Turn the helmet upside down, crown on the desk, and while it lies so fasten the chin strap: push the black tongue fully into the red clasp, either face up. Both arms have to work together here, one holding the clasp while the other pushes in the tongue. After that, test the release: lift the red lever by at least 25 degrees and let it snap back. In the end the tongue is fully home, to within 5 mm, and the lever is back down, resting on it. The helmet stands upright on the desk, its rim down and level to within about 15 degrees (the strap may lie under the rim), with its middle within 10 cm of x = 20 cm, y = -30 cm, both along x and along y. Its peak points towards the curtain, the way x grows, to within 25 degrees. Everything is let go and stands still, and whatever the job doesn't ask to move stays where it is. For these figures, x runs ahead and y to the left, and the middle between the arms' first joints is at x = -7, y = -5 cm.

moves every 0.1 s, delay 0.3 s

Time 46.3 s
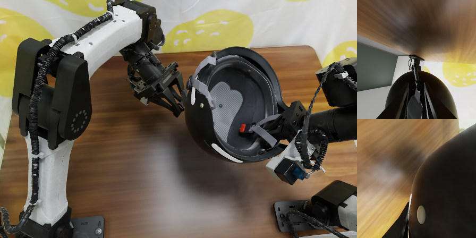C565 R548625292445582516433445549026 L507636316564556448553517583030

L499500500500500500489
L500500500500501500495
L500500500500501500495
L500500500500501500495
hold
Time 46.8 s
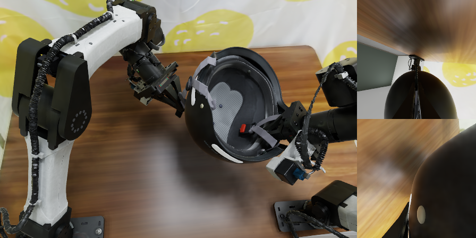C565 R548625292445582516433445549026 L507636316564556448553517583005

hold
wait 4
L499501498
L499502498
L498502498
L498501498502501498495
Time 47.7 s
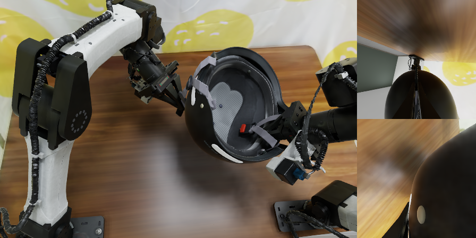C565 R548625292445582516433445549026 L507635317564557448553515583005

R499501501500500499490 L497500499506502495495
R498502502500500498490 L495498501516506487495
R498503503499500497490 L493496504525508480495
R498504505499501496490 L493492510537510473495
R497504505500501496490 L495490519546510467495
R498504505500501496490 L497491528554509465495
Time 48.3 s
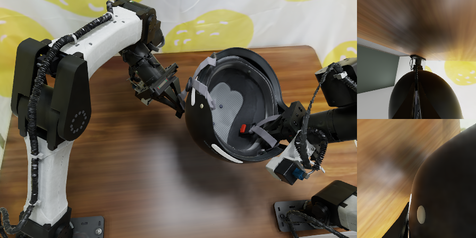C565 R548625292446583516432446550026 L506636314564555447558511581005

R499504506500502496490 L499493531559508465495
R500506507499503495490 L500492532562507467495
R501507507499504494490 L500490533565505469495
R503508508500504493490 L501487535567504470495
R502508506500503493490 L503482537568503470495
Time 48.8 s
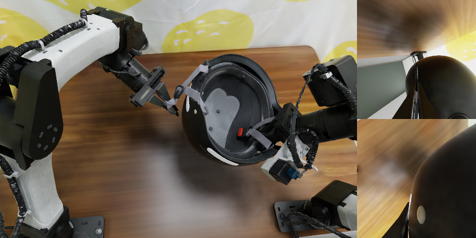C565 R548628291450586512428452550026 L502632312576550459562465571005

R502509505499502492490 L504478538570504473495
R503510506499503492490 L506475535571504477495
R504510507499504491490 L506472533573504480495
R505510507500505491490 L506469530574504482495
R507510508500506490490 L505467528575503484495
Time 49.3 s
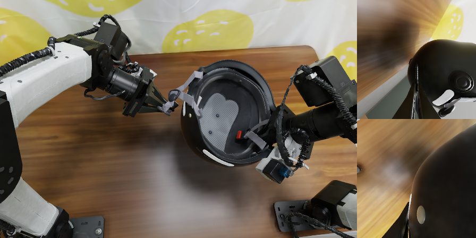C565 R548632292457590509425459552026 L500631314587546482549420535005

R508511509500508490490 L505466527575503487495
R510512510500509489490 L504465524576502490495
R511513510500509488490 L504463519576503492495
R511514509499509487490 L505461514576504494495
R512516508499510487490 L507458509576505495495
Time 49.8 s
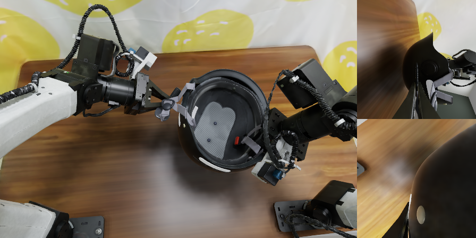C565 R547636291464593504420467550026 L500629317593537505538410478005

R512516508499511488490 L509457505575506496495
R513515507500512489490 L509456501573507497495
R511514508501511491490 L507456501568505497495
R509513507501509493490 L503459503563502498495
R506510507502507495490 L501463504553500498495
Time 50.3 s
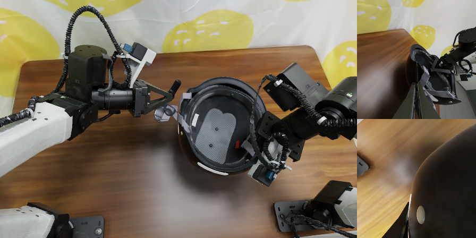C565 R549641291474596501417477551026 L500627319593530522536441428005

R505508507502506496490 L501464504545500497495
R505505507502506496490 L501465505536499495495
R505504506502505496490 L500468505529499494495
R506503505501505496490 L500469505525498494495
R506503504501505496490 L500470505523498493495
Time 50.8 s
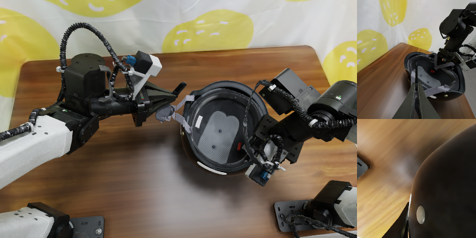C565 R550645291478597501418480554026 L502624318593524527532479408005

R506502503501505496490 L500470505521498493495
R506502503501504496490 L499470504521498493495
R506502503501504496490 L500471504519498493495
R505502503500504497490 L501472504517499493495
R504501502500503498490 L502475505515500494495
